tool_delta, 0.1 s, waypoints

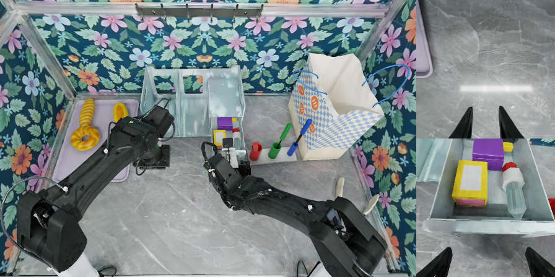R 78 762 371, 3 66 75, 100 -8 4, 87. L -151 710 345, -1 99 17, 100 1 1, 30. Camera 853, 1 85 53, 100 -1 0

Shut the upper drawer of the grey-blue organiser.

R523505513502502504499 L499500501500500500499
